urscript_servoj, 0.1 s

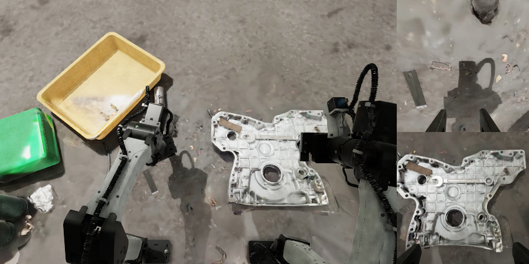R joints -13 77 98 -85 -7 -11, 273 -268 306, 45 2 -89, 0 -100 -2, 94. L joints -12 92 72 -62 4 -35, 302 152 118, 12 -10 -99, 37 -92 13, 35. Camera 63 36 885, 38 0 -92, 1 -100 0
servoj([-0.2215, 1.3453, 1.7095, -1.4787, -0.1226, -0.1880]) # right
rq_move(0) # right
servoj([-0.2159, 1.5986, 1.2514, -1.0847, 0.0686, -0.6110]) # left
rq_move(160) # left

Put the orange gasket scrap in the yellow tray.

servoj([-0.3339, 1.5144, 1.1594, -1.0533, 0.0977, -0.6994]) # left
rq_move(161) # left
